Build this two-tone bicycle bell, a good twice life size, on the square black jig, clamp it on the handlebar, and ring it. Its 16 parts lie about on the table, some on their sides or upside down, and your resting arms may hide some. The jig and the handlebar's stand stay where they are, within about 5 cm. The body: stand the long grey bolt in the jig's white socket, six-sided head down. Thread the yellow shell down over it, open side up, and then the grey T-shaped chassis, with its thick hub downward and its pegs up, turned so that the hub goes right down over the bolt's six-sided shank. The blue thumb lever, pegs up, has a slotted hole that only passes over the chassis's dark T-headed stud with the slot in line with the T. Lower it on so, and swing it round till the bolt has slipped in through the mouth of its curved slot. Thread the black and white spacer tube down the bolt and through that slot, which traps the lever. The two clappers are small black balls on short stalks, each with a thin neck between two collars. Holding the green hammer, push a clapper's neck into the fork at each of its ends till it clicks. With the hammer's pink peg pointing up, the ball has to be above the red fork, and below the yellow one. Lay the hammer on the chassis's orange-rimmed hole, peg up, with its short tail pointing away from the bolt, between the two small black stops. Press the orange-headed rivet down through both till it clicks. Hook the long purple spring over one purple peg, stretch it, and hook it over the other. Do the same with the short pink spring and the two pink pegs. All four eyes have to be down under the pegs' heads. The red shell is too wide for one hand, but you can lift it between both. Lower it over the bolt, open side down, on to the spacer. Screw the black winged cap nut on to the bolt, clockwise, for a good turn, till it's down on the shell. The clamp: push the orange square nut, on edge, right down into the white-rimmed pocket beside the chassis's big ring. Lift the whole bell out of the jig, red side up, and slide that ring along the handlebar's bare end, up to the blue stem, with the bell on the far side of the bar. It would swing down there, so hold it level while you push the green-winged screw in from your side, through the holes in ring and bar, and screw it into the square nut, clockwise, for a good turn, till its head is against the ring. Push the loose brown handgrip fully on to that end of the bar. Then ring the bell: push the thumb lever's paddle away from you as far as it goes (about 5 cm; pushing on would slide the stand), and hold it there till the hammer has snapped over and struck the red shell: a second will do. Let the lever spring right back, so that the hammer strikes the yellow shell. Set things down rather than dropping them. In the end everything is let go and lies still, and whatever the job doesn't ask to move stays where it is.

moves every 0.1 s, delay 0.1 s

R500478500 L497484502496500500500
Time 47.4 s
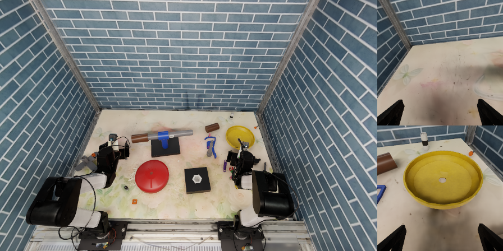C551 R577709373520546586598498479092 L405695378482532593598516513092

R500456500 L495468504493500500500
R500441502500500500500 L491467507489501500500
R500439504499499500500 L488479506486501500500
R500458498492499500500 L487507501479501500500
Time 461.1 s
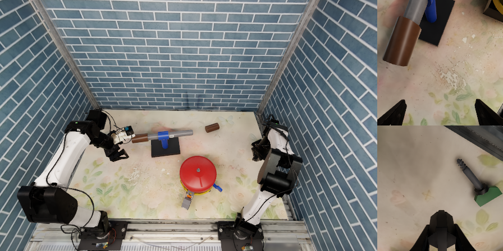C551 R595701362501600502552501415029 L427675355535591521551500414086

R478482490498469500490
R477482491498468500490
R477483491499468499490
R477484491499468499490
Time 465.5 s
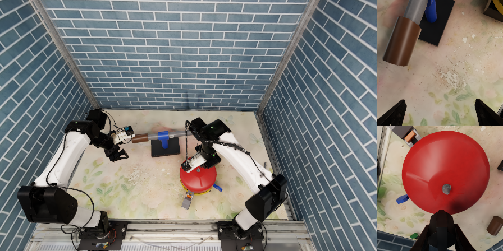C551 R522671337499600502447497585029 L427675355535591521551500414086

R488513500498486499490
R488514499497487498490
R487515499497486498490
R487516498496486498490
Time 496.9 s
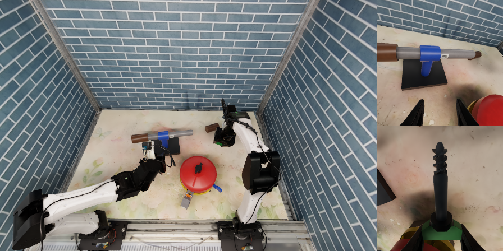C551 R542690376477596514594525476043 L470676351519542589596471493039

R462493497498499507490 L505493505508490484493
R455490497499499507490 L507494503508490483500
R462493497499498506490 L504496504506491486500
R463493494498499507490 L503494504506491485500
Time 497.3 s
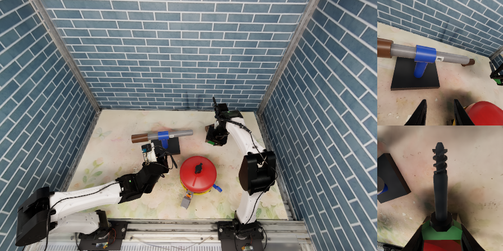C551 R529686375471595513593531478043 L473675351520535592591458496033

R463493493498499507490 L503494504507491483500
R456490491498498507490 L506496502507491482500
R462492493498498506490 L504497503505492486500
R463491491498498506490 L503494503505492484500
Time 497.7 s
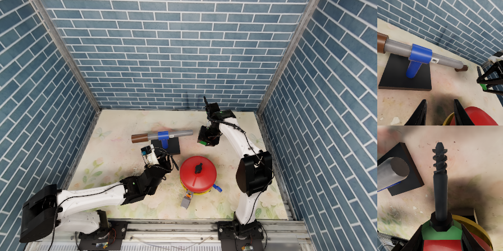C551 R520684372467594512591535479043 L476675351520530593585448498033

R464492489497499506490 L503493503506492483500
R458491486496498507490 L505495502506492481500
R464493488497498506490 L503498502504493485500
R465493487497498506490 L503497502504493485495
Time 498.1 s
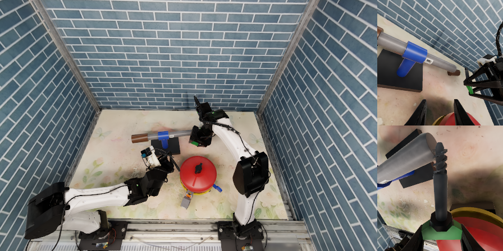C551 R509680369462592510590539481043 L479675351521524595577436499033

R465492484496498506490 L503495501504492483495
R461489482496497507490 L504497501504492482500
R466491485497497506490 L502498501504493485500
R471493486497498506490 L501497502504493486500
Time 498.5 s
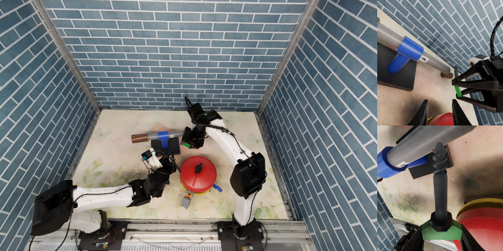C551 R499677364457590507588543482043 L482674351520519596568426500029

R476495488496499505490 L500497501504494487500
R476494489497499504490 L500498501503494488500
R477493490498498504490 L499499501502495490500
R480495491498498504490 L498499501502495491500
